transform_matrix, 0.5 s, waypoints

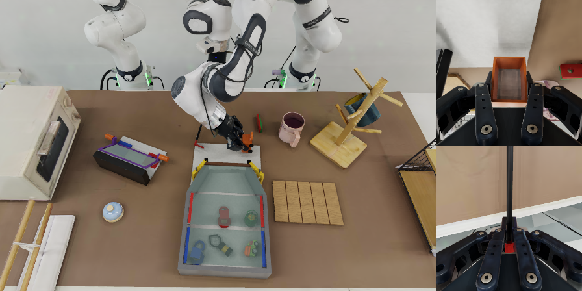R 122 -7 40, 14 -7 -99, -20 -98 4, 9. L 466 105 60, 5 65 -76, -100 7 0, 43. Camera 1060 -9 886, -58 1 -82, 1 100 1
right matrix: 0.968 -0.205 0.145 0.122 -0.196 -0.978 -0.070 -0.007 0.156 0.040 -0.987 0.040; gripper: 0.009
left matrix: -0.052 -0.998 0.045 0.466 -0.760 0.069 0.646 0.105 -0.647 -0.001 -0.762 0.060; gripper: 0.043

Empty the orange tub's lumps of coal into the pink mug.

right matrix: 0.968 -0.204 0.145 0.122 -0.196 -0.978 -0.071 -0.007 0.156 0.040 -0.987 0.040; gripper: 0.000
left matrix: -0.052 -0.998 0.044 0.467 -0.761 0.069 0.645 0.104 -0.646 0.000 -0.763 0.044; gripper: 0.003
